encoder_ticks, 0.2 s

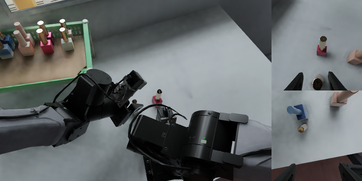R joints 65 83 61 -63 6 59, 117 -83 110, 11 3 -99, 12 -99 -1, 78. L joints -42 101 44 22 15 10, 306 -17 74, 41 -71 -57, -87 -50 -1, 46. Camera 24 13 627, 49 -5 -87, -6 -100 3
2789,2990,2741,1327,2116,2714,78,1574,3199,2550,2299,2219,2167,46

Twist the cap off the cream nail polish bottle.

2761,2945,2722,1325,2048,2623,79,1573,3199,2540,2300,2221,2161,46
